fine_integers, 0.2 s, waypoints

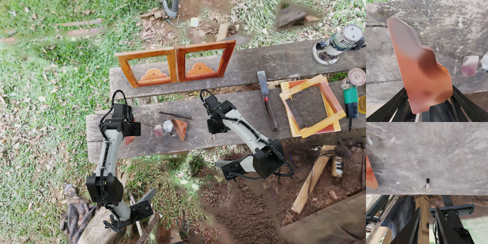R 219 -248 101, -20 6 -98, -27 -96 0, 28. L 390 147 73, 4 -8 -100, -36 -93 6, 72. Camera 154 -36 1093, 17 -7 -98, -38 -92 0
21874,-24768,10073,-30669,4206,3247,2831,39019,14700,7297,30210,-5651,817,7190

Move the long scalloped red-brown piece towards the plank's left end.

21866,-24766,10100,-30673,4218,3256,2928,39657,18738,3719,31133,-4368,-319,6150
